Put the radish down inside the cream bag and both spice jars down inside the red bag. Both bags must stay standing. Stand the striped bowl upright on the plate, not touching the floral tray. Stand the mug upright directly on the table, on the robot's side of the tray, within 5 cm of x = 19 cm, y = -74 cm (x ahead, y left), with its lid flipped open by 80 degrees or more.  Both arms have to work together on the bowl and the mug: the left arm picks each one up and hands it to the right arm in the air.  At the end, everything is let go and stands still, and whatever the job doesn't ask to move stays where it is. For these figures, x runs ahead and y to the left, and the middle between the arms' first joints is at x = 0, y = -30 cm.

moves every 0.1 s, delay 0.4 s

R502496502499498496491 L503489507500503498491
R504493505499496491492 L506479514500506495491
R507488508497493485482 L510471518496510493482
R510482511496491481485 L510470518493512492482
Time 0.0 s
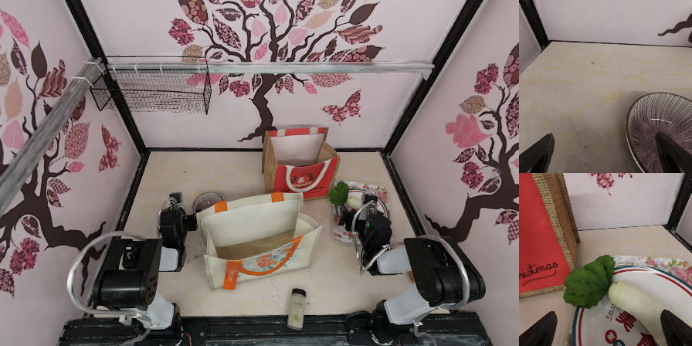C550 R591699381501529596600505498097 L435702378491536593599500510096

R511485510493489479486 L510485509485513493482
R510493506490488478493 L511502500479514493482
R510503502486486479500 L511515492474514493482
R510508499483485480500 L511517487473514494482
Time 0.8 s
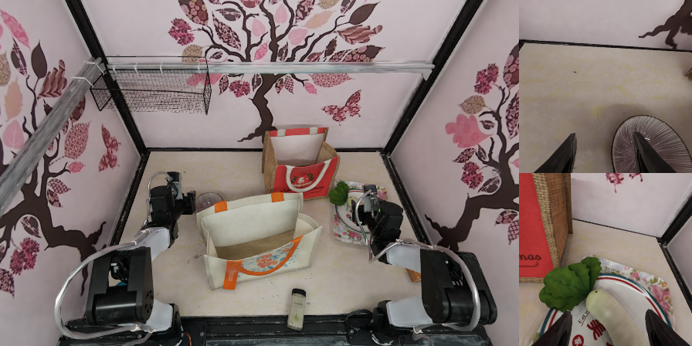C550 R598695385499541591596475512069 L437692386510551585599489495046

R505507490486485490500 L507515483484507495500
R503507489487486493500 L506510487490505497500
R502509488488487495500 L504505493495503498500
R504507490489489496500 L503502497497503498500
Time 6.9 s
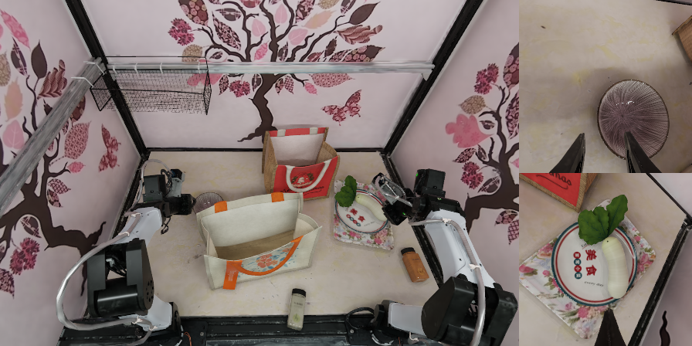C550 R607678370491581558578469555000 L440696380526572564596477486036

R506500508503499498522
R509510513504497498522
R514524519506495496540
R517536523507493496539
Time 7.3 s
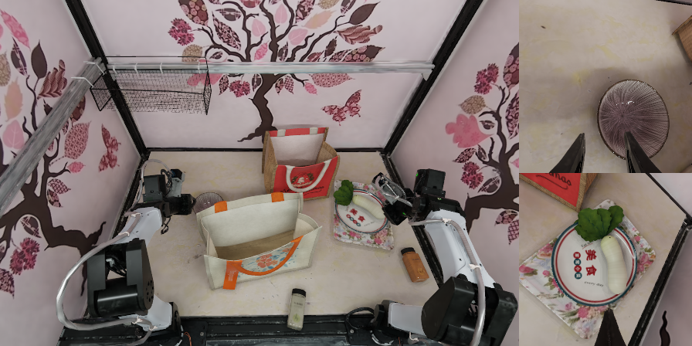C550 R607678370492581558578469555000 L440696380526572564596477486036

R513536520506493496526
R511528521508493496515
R510520521510493495509
R510519518510493495505
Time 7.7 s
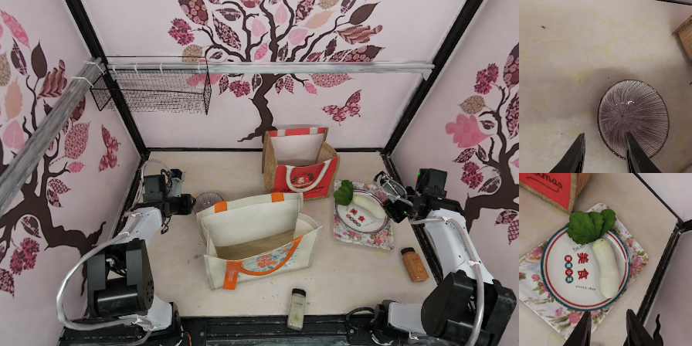C550 R610682373492579561576466555054 L440696380526572564596477486036

R509519515508494496500
R507515511506494496500
R505513510505495497500
R504512507504495497500
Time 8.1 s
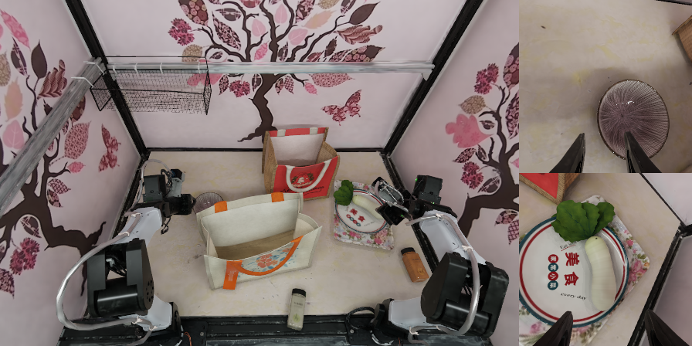C550 R613690378492576565573460556068 L440696380526572564596477486036

R503515505503496498500
R504516503503496498500
R504517503503497498500
R504516503502497498500
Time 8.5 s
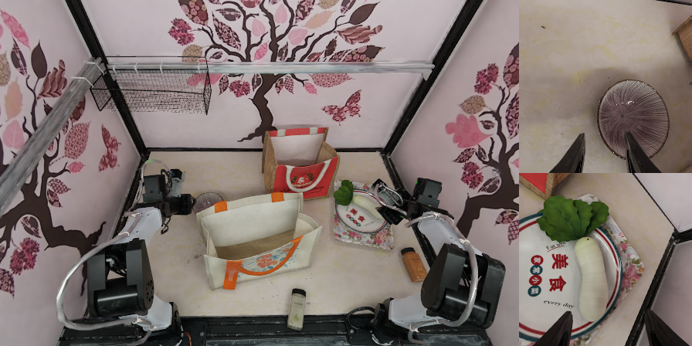C550 R615692382492572569569455556068 L440696380526572564596477486036

R502513502502497499500
R501510501
R500509499
R499510499
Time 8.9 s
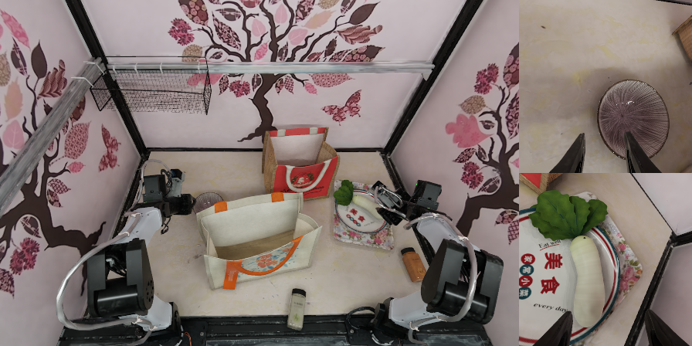C550 R616695383492571570568452556068 L440696380526572564596477486036

R499510498
R499509498
R500505499
hold
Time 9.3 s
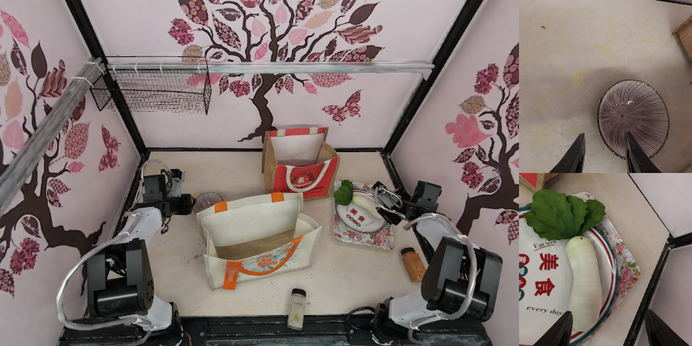C550 R617695384491569572567450556068 L440696380526572564596477486036

hold
hold
hold
hold
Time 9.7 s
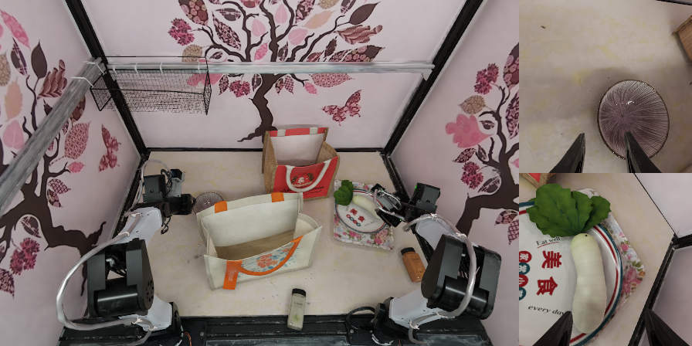C550 R617697383490570571566451557068 L440696380526572564596477486036

hold
R499513502497500502500
R497525504494500504500
R496535509493500505500
R495535513495500505500
R496528518
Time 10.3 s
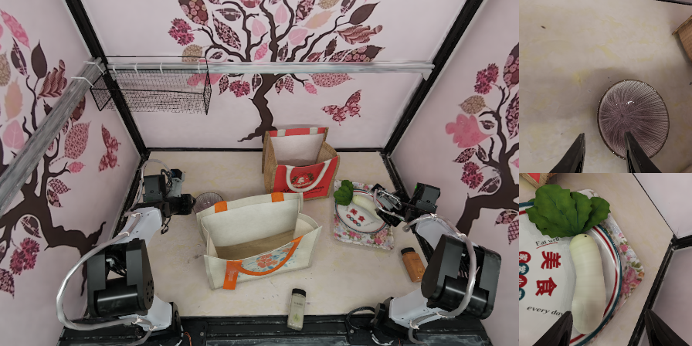C550 R617698383490570571566451557068 L440696380526572564596477486036

R496521522503501501500
R496508520505500499500
R497499515505500499500
R498499508501501499491
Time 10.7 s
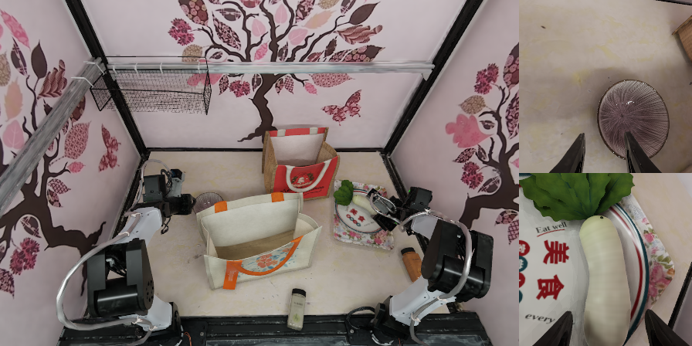C550 R617713384487576563569461561068 L440696380526572564596477486036

R498500504500501500491
R498500503500501500482
R498499503500501500482
R499499503500501500482
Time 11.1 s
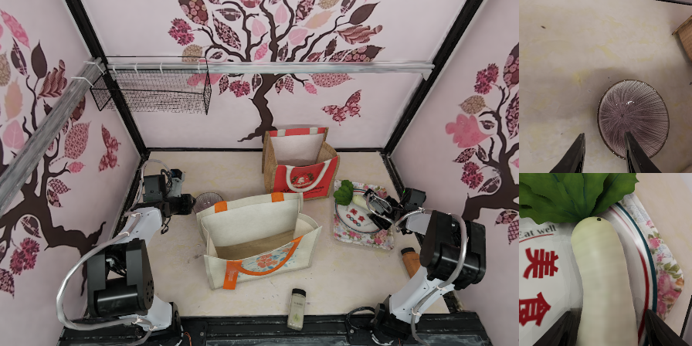C550 R616715388486574566568458560065 L440696380526572564596477486036

R500499502500501499482
R502498502500501499482
R502498502500501499482
R502499502500501499491
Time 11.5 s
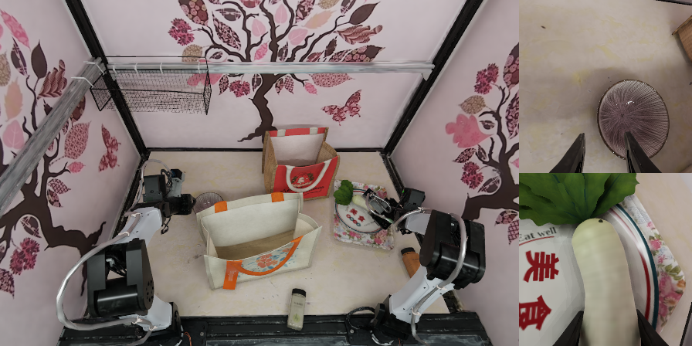C550 R615715388486574566568459560044 L440696380526572564596477486036

R502498502500501499491
R501485501500500499491
R500471500
R504450500502505501490
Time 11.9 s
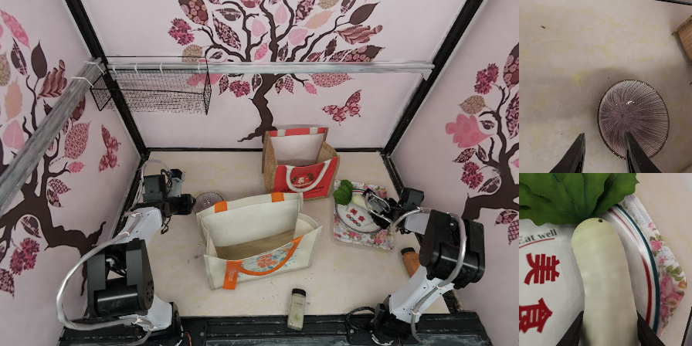C550 R615715389487574566569459560042 L440696380526572564596477486036

R509431501504510503490
R510420499506516505490
R510421496505521508490
R504433490503521511490
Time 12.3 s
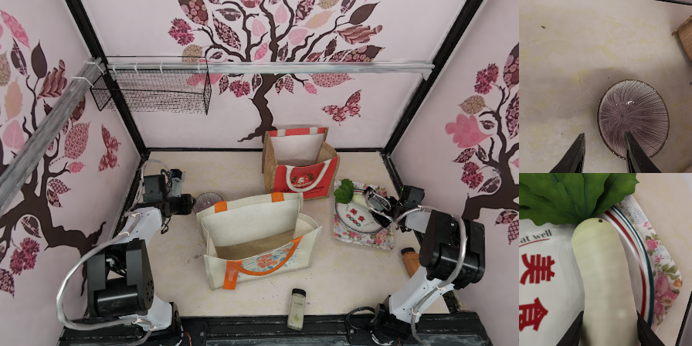C550 R616711389488575565569459559042 L440696380526572564596477486036

R498443488502519512490
R491453488501515512490
R487458488501512511490
R485461489502510510490
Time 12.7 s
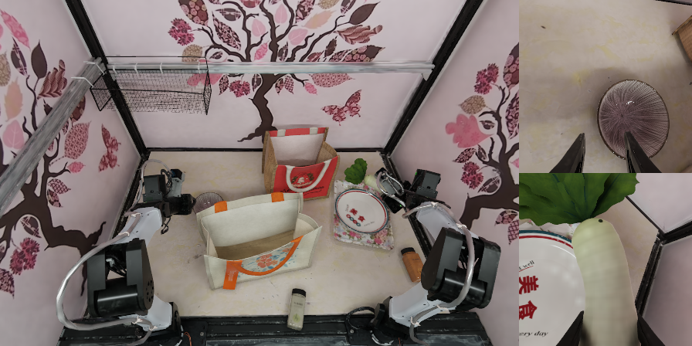C550 R620685392498567574580457542042 L440696380526572564596477486036

R483461489503508508490
R479462489503506507490
R476462489503504507490
R473465488502501506490
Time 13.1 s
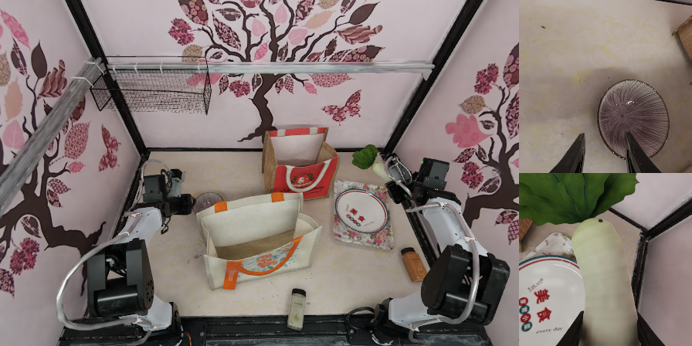C550 R617672390501566575588464531042 L440696380526572564596477486036

R471469487502500506490
R467471485501498505490
R464472484501496504490
R462473484500494504490
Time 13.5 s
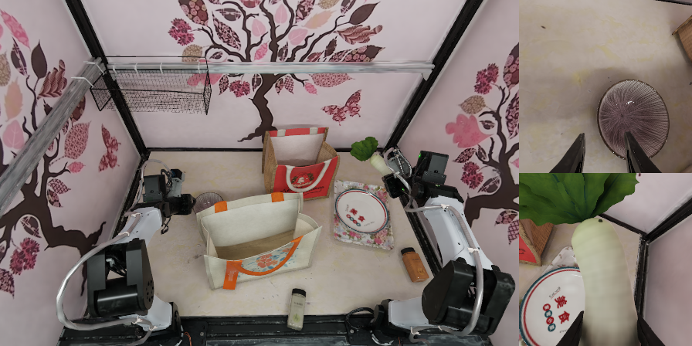C550 R609662388499565576591470527042 L440696380526572564596477486036

R461474483500494503490
R461476482500493503490
R461478480499492503490
R462479479499491502490
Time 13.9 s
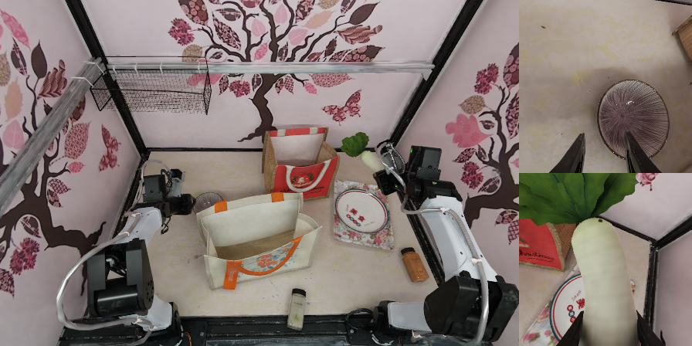C550 R597656385492565575591474532042 L440696380526572564596477486036

R461479479499491502490
R472483482500494501490
R473484481500493501490
R471483480500492501490
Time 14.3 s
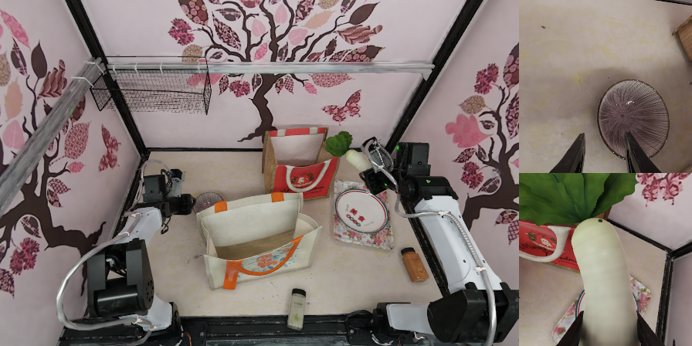C550 R584651382483567572588477542042 L440696380526572564596477486036

R464481479500490501490
R472482482501492501490
R474485482500492501490
R472488480499491501490
